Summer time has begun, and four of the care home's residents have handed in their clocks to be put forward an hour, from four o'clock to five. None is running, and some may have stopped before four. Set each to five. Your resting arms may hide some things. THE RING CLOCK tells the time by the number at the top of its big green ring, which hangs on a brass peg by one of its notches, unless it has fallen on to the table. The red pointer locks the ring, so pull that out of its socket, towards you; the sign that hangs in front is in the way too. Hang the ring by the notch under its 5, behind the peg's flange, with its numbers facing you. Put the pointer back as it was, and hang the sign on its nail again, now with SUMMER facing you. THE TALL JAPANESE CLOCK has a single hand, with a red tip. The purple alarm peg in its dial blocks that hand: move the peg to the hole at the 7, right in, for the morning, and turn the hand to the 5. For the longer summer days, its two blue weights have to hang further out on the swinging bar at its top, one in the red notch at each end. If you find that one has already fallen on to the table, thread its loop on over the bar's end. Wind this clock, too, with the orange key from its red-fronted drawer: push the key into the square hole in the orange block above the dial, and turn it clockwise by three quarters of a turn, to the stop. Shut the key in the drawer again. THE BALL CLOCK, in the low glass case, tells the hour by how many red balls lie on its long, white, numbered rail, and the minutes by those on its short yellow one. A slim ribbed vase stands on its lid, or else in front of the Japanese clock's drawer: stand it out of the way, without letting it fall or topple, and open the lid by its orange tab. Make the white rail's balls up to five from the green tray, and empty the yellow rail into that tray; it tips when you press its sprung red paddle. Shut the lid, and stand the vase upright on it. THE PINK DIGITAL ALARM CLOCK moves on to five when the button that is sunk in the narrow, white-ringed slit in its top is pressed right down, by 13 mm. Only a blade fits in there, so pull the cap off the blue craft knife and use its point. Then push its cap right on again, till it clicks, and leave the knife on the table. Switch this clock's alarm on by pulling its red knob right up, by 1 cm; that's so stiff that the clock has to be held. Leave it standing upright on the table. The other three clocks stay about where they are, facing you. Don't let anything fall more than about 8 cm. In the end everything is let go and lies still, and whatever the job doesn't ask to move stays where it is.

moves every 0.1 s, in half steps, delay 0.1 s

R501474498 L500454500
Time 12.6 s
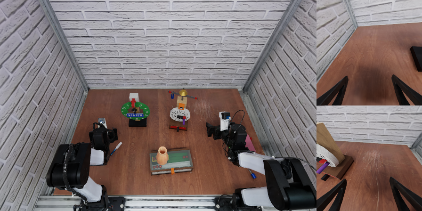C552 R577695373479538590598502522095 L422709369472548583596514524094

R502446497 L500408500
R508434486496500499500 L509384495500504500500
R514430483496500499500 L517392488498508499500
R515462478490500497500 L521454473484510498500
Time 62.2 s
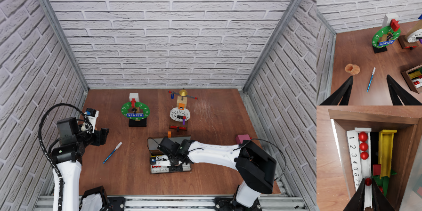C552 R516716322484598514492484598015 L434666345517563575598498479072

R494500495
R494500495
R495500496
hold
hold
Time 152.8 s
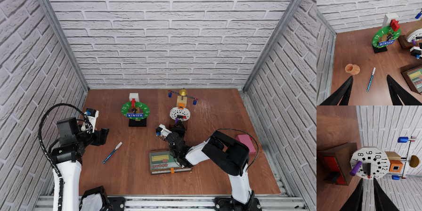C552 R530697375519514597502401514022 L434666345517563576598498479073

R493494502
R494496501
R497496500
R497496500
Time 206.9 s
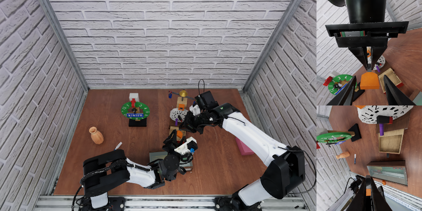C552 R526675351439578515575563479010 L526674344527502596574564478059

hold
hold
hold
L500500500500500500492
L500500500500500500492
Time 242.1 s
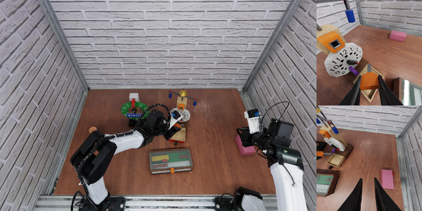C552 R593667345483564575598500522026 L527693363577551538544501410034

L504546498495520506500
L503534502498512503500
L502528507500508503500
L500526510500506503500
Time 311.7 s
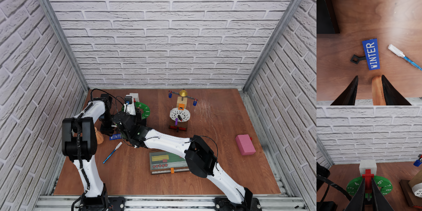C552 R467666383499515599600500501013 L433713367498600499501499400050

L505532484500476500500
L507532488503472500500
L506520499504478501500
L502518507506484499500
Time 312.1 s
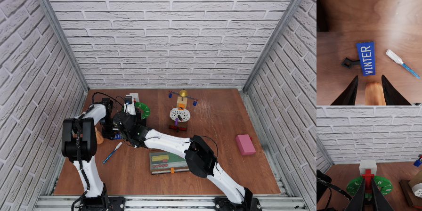C552 R467666383499515599600500501013 L434718363498600497512497401050

L500518510506490499500
L499520507503492500500
L499516504
L499518504
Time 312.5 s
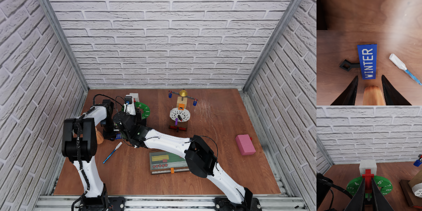C552 R467666383499515599600500501013 L434720364498600499516500401050

L499524502
L498528499
L500530500
L500526500
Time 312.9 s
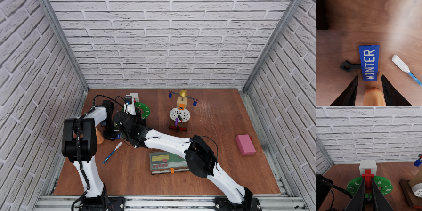C552 R467666383499515599600500501013 L434721364498600501517501401050

L498524499
L500522497
L499522494
L499522494494498501500
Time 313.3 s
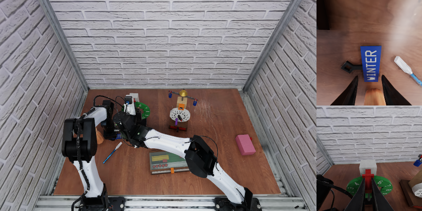C552 R467666383499515599600500501013 L434721365498600502517502401050

L499522494494498501500
L499520494
L499516494
L500508497
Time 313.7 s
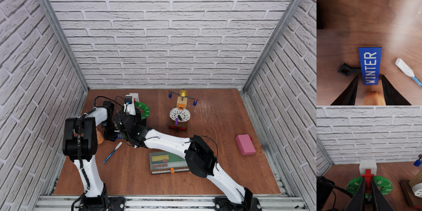C552 R467666383499515599600500501013 L434724364498600500517500402050

hold
hold
L500502500500500500495
L500502500500500500495
L500502500500500500492
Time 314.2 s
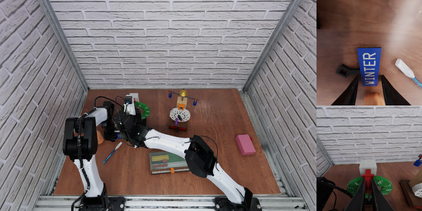C552 R467666383499515599600500501013 L434724364498600500518500402046

L499502502500500500492
L499502502500500500492
L499502502500500500492
L499502502500500500492
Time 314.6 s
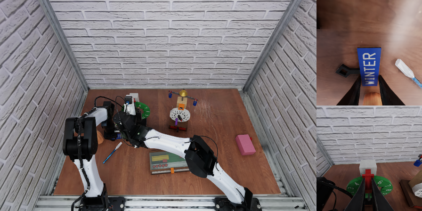C552 R467666383499515599600500501013 L434724364498600500518500402035

L500502500500500500492
L500502500500500500492
L499502502500500500495
L499502502500500500495
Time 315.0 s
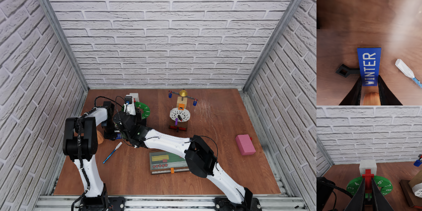C552 R467666383499515599600500501013 L434724364498600500518500402033

L499502502500500500506
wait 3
R500500500500500500523
R500500500500500500523
R500500500500500500518
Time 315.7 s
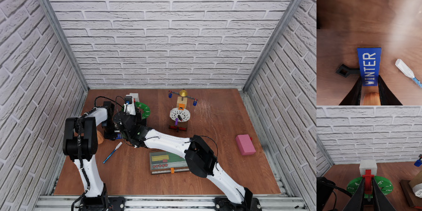C552 R468667384499515599600500501034 L434724364498600500518500402033

R495496491
R491492483
R492492484
R494492488
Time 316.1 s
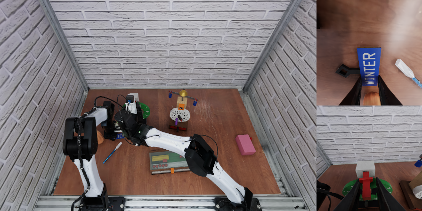C552 R468667385500515599600500500034 L434724364498600500518500402033

R496492489
R497492490
R501492496
R505490471
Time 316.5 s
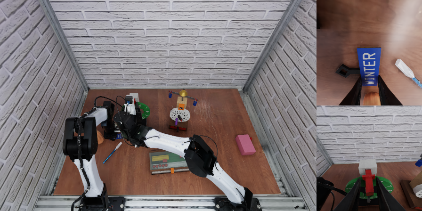C552 R467667383498515599600500502034 L434724364498600500518500402033

R506486444
R511486435498498503500 L500472500500502500500
R516468441496496512500 L503442500501502498500
R521456463496498518500 L504430498
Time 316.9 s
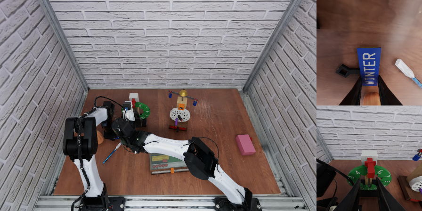C552 R466671374496517598600496504034 L434723364498600499518499402033

R538460474489492527505 L519416495512512491500
R550478476481484531505 L537408488521520483500
R555494469473474535506 L555408482530530475500
R549492470469470539500 L567416479534536470500
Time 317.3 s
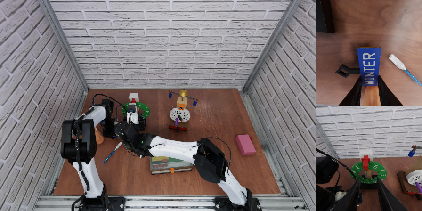C552 R472668368489523597599507510040 L437715363503600505513505401033

R546494470467468542505 L573430481536540467500
R543498468465466544500 L576436488539540467500
R541504464464466543505 L576434494543540465500
R537504463464464543500 L577432497546540465500
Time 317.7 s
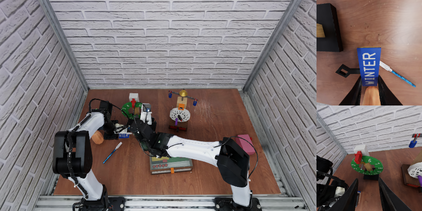C552 R481668363471534589594527521046 L446709359518597517498517402033

R534502460464464546505 L578428498546542465500
R533500458464464546500 L579428496546542465500
R532496456464464546505 L579426496547542463500
R530492455466462547500 L580428492547542463500
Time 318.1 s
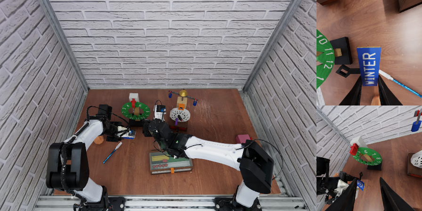C552 R489670358452542577584547527051 L455704357536589528485535407033

R532490454466462547505 L580426492548542464500
R531492451466462547500 L581424490548542464500
R528490448467460545500 L580420492550542463500
R526488447467460545500 L579420491550542463500
